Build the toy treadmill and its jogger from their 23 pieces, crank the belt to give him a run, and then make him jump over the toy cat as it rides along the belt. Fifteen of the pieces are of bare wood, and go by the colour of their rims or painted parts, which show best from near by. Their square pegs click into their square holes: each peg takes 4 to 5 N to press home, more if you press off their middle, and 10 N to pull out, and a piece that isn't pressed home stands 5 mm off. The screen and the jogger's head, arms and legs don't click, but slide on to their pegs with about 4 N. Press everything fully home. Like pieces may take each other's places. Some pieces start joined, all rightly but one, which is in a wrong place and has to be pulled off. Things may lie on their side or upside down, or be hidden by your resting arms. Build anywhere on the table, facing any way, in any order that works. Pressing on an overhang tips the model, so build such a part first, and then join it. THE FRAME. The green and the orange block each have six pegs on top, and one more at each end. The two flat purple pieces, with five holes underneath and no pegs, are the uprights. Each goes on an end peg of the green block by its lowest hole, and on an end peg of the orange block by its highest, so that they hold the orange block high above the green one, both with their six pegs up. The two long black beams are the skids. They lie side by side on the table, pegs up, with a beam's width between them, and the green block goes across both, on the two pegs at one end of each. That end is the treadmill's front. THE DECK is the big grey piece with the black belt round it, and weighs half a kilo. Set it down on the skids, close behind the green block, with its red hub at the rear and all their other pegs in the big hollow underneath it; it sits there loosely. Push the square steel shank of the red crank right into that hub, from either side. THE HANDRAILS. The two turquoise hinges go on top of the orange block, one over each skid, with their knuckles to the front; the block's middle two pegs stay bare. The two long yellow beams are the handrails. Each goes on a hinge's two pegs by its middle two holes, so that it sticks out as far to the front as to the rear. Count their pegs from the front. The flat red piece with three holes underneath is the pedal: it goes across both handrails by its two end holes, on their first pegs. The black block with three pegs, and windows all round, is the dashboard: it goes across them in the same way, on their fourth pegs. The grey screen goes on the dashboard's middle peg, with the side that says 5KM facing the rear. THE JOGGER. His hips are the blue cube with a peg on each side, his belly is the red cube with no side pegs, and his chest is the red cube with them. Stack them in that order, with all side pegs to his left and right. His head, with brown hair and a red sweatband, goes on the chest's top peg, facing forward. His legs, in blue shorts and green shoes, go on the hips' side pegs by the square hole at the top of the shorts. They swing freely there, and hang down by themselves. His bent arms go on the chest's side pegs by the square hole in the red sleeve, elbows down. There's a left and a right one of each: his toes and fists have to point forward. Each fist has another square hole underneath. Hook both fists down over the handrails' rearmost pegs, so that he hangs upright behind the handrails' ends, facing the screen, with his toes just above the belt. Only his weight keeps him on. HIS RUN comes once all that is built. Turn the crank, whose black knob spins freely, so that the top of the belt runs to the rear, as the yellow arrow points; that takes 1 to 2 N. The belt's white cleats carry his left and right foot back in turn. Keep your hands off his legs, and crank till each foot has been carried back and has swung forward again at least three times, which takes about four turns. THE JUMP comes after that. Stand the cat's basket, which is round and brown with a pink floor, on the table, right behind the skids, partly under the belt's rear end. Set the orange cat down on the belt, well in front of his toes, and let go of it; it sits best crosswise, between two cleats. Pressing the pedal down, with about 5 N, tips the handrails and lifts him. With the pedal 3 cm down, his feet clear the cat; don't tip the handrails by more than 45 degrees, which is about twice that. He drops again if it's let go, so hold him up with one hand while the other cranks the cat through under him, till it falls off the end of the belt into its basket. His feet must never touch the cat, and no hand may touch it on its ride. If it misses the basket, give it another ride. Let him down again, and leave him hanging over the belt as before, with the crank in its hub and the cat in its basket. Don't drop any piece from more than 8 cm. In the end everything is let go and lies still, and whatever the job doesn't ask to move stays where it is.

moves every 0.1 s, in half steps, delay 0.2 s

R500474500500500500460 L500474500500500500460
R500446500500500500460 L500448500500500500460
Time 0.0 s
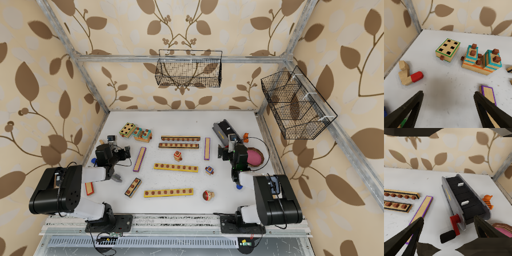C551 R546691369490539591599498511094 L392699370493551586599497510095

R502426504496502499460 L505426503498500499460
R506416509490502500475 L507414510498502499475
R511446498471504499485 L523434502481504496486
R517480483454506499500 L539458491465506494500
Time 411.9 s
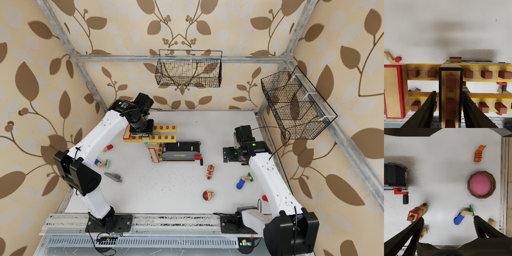C551 R549675341501591540600499500093 L440659367500594533600500500048

L503496502
L503496502
L503496502
L503496502
L503496502
L504496501
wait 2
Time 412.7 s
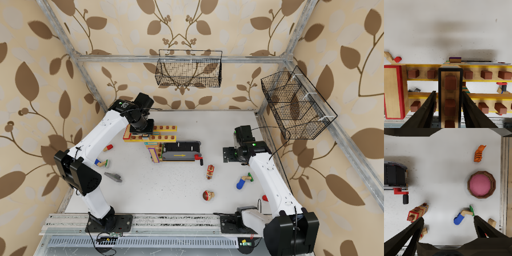C551 R549675341501591540600499500093 L440659367500594534600500500048

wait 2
L500474493
L500450483
L499420470504500498500
L497406456504500498500
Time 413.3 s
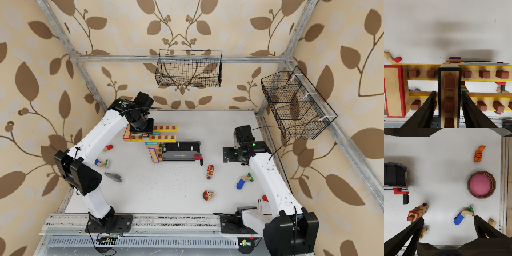C551 R549675341501591540600499500093 L440655368501594535600499500048

L482430438502496501500
L465458428499492502500
L439494410498482503500
L423500398502476501500
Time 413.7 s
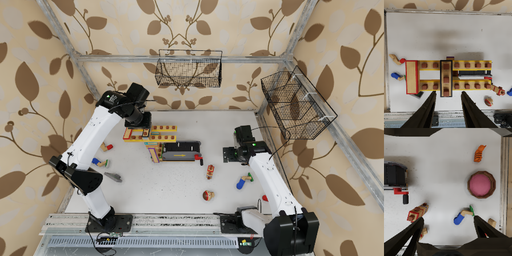C551 R549675341501591540600499500093 L441643362504592538600496499048

L407518399510458497500
L404534414517442493500
L399568428523426492500
L399588442527416490500
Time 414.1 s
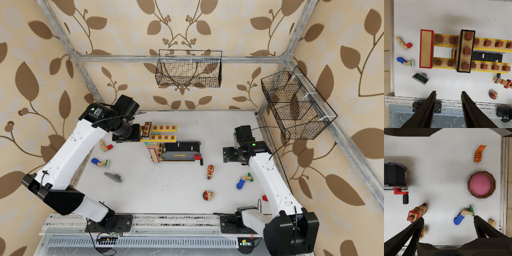C551 R549675341501591540600499500093 L428647343498594535599497514048

L404600452533414489490
L409604459536412487490
L416608462539414486495
L420612465541416487500
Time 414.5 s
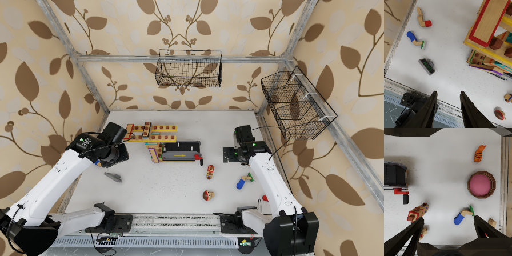C551 R549675341501591540600499500093 L414663331487592537589494546041

L424618468541420487500
L425622471543422489500
L437604499536440491500
L450584526530460496500
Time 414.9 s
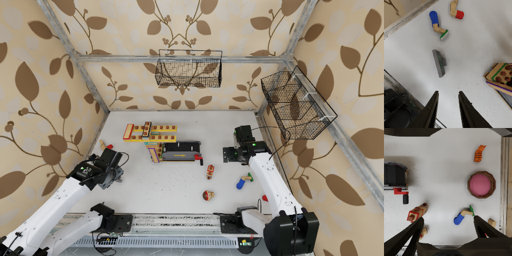C551 R549675341501591540600499500093 L401685321476588541564483575038

L471540541524478497500
L487514535520490500500
L496496527516496502500
L495498514510498503500
